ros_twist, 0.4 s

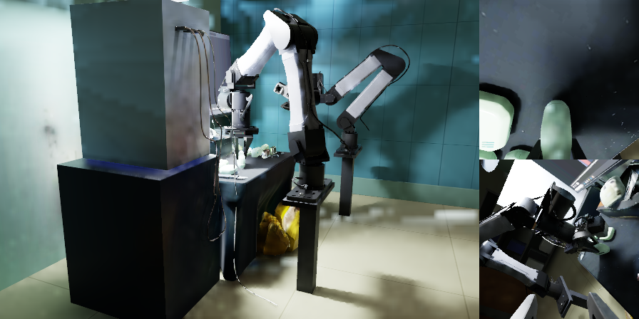R 207 -131 195, 33 94 -1, 45 -17 -88, 44. L 263 150 39, -1 2 -100, -86 -51 0, 20. Camera -209 1203 270, 40 -89 -21, -91 -41 0

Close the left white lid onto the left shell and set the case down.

right_twist: {linear: {x: 0.000, y: 0.000, z: 0.001}, angular: {x: 0.00, y: -0.01, z: 0.00}}
right_gripper: {position: 0.045}
left_twist: {linear: {x: -0.007, y: 0.006, z: 0.015}, angular: {x: -0.02, y: -0.04, z: 0.02}}
left_gripper: {position: 0.050}
